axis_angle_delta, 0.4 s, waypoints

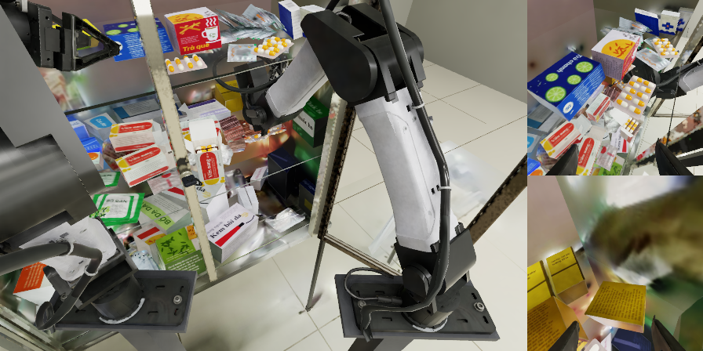R 524 -15 85, 91 -27 -32, -32 -94 -12, 60. L 233 251 329, 74 -51 -43, -56 -83 3, 65. Camera -186 2 482, 72 2 -70, 2 -100 0

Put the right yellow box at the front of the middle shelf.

right position: 1.4 0.2 -0.4; rotation: 0.34 0.42 0.84 3.3; gripper: 5.9
left position: 0.0 0.0 0.0; rotation: -0.43 -0.80 -0.42 0.2; gripper: 6.5
